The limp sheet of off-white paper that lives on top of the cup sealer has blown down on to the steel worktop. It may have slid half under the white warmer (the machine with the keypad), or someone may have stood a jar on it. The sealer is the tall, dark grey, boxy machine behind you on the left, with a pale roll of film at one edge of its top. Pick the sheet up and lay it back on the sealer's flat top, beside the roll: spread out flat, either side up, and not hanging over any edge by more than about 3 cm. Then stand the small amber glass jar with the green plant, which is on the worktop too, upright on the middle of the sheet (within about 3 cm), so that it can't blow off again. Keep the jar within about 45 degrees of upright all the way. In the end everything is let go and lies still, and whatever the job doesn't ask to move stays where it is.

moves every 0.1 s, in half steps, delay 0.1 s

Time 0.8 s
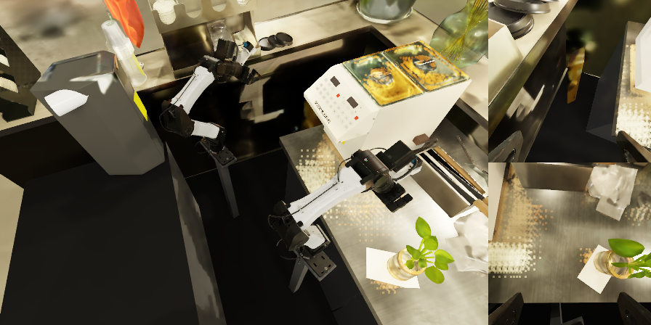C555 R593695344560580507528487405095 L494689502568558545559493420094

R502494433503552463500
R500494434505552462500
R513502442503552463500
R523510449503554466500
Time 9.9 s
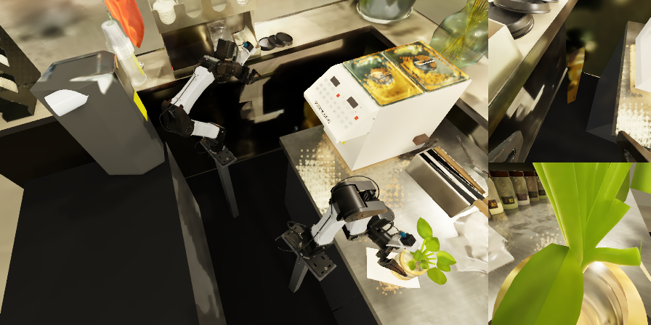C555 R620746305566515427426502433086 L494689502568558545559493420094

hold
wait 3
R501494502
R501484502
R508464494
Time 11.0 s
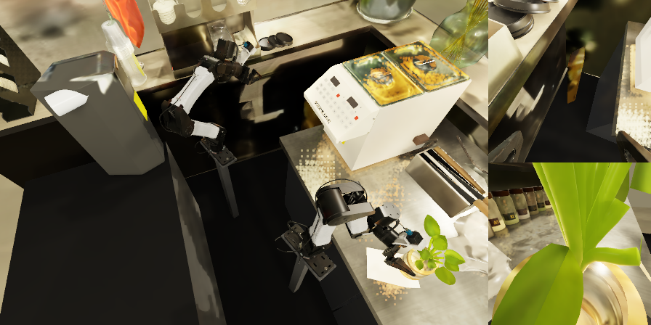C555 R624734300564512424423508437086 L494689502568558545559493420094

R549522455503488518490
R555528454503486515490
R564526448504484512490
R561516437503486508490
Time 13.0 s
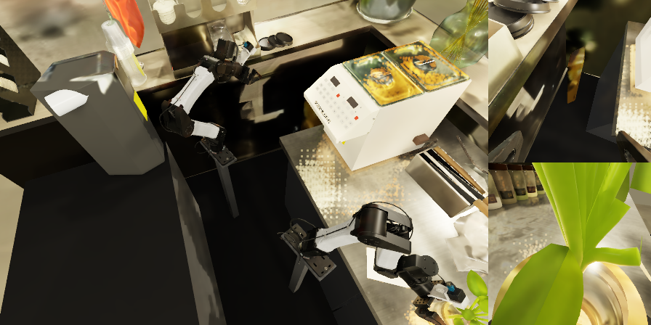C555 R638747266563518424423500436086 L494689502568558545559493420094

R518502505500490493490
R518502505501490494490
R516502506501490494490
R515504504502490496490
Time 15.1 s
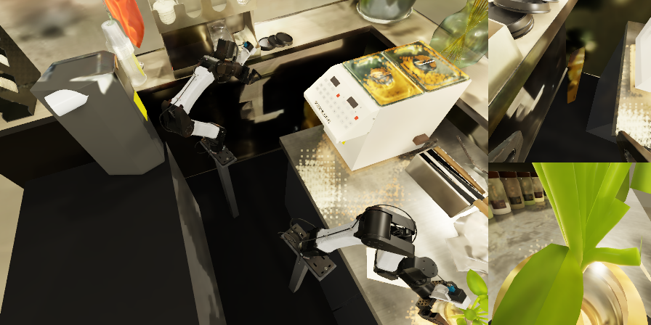C555 R640747267567515427426502433086 L494689502568558545559493420094

R498504501501500502509
R491522501502500510500
R487538502504500517500
R488538504505500518500
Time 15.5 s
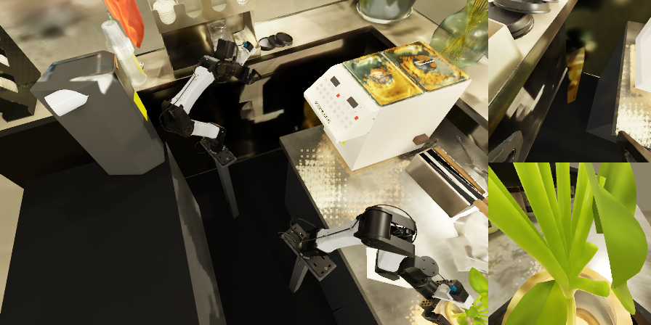C555 R642742266567509427426507433093 L494689502568558545559493420094

R486538508505500518500
R485534510504500517500
R473518521502500513500
R464502533500502507500
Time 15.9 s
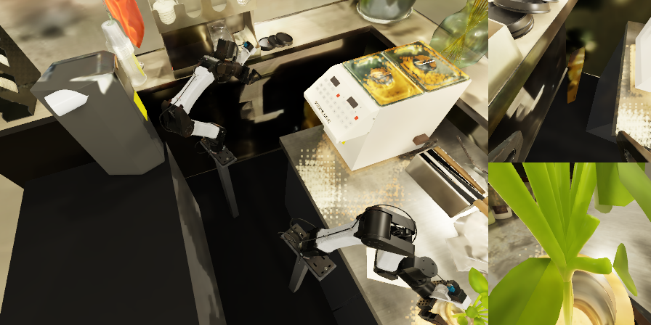C555 R640746267567515427426504433093 L494689502568558545559493420094

R453482548
R446468555
R455468544
R455468544501502504500
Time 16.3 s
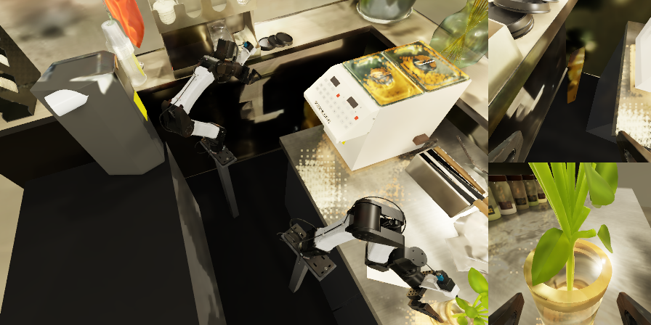C555 R633741276568514428427504432093 L494689502568558545559493420094

R455472547505502511500
R461494552509496523492
R474520550514490534492
R481564543520486549491
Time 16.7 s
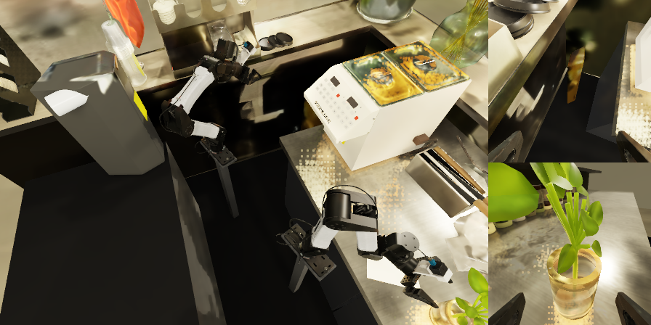C555 R629732284570515430429505429086 L494689502568558545559493420094

R482590544524482559495
R481586553527478559492
R478576559529476555495
R468566562531476554493
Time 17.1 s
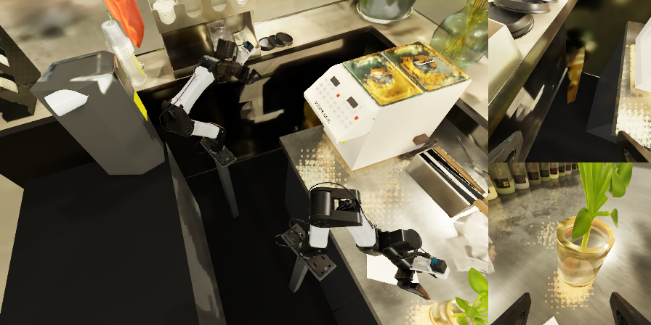C555 R625742290569539440436496424077 L494689502568558545559493420094

R457566564531478554495
R442560568532480556492
R431556568533480557494
R432546567533482557489
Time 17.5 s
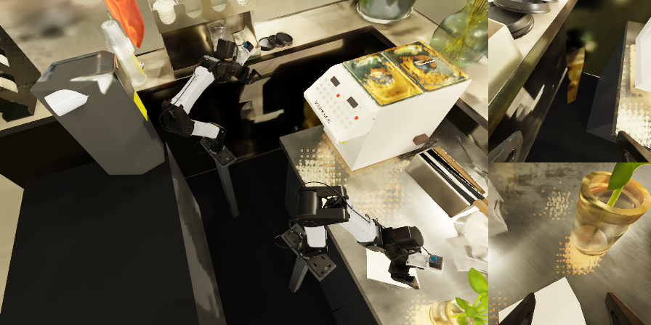C555 R619749300564562453445494417068 L494689502568558545559493420094

R437538567533482557492
R454528569530480557489
R466520570530478557492
R475514569529478558488
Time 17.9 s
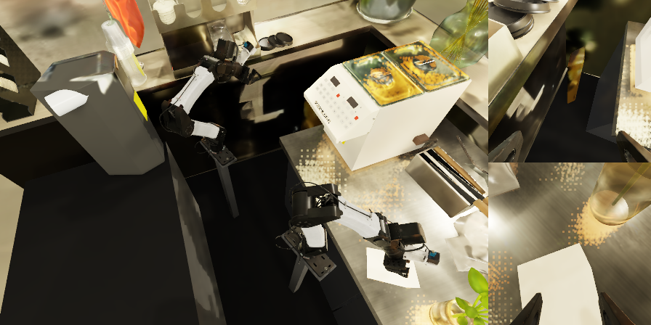C555 R614749309552579468455494411053 L494689502568558545559493420094

R473514563528480556492
R466514553522484548500
R461512545520486542500
R462512539518488539500
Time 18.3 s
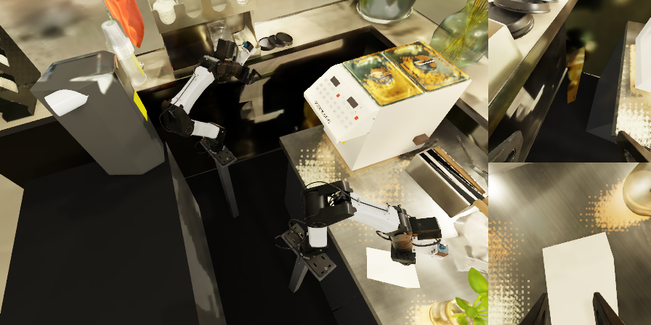C555 R614749316538590481463496407046 L494689502568558545559493420094

R468508535514488534500
R474504533512488531500
R475502530512490528500
R475502527511490526500
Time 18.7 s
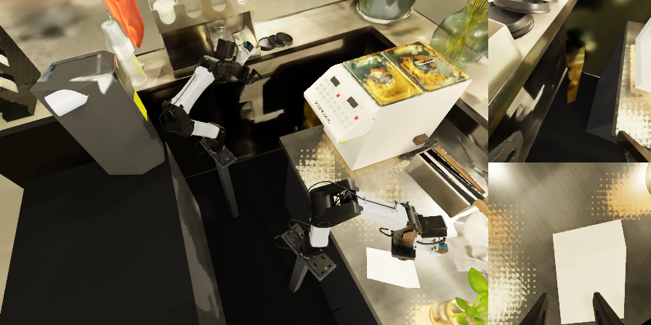C555 R613748320529595488466499406046 L494689502568558545559493420094

R474500526511490526500
R475502523507490524500
R477504519507492520500
R478506513504494517500
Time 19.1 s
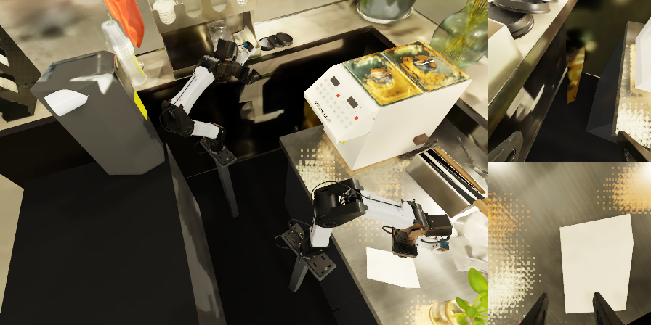C555 R612747322524597492468500405046 L494689502568558545559493420094

R478506511503494515500
R481506508502496513500
R484504509501496512500
R487504506501496509500
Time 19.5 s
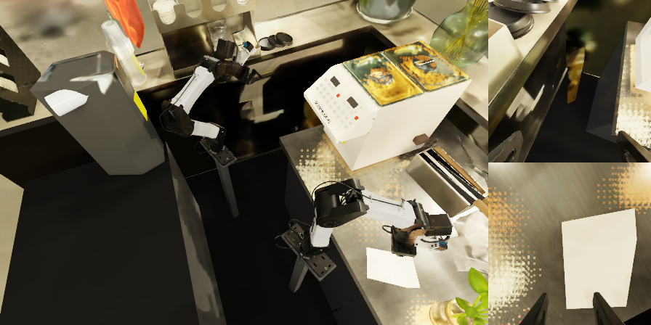C555 R610747323521598492469499405046 L494689502568558545559493420094

R491502504502496506500
R494500502
hold
hold
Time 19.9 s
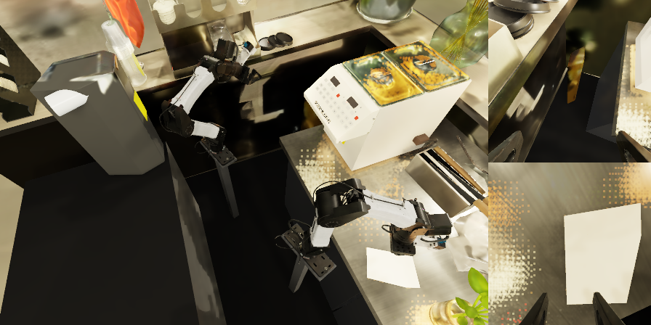C555 R609747323518598494471499404046 L494689502568558545559493420094

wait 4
R503510498
R505520497
R507544495
R508560494
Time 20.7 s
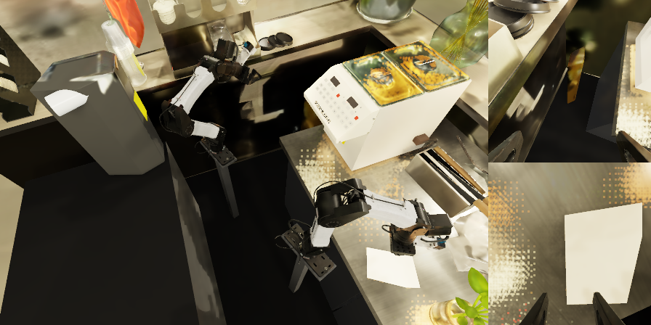C555 R610749323518598494472499404046 L494689502568558545559493420094

R503558493
R503552493
R505544494
R504538495
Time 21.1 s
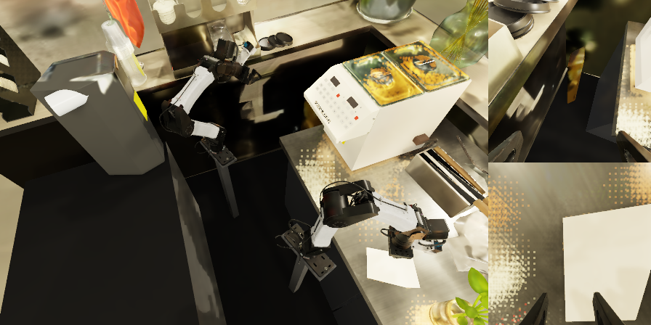C555 R610756323518598494472499404046 L494689502568558545559493420094

R500538497
R498534497
R496530498
R493530497
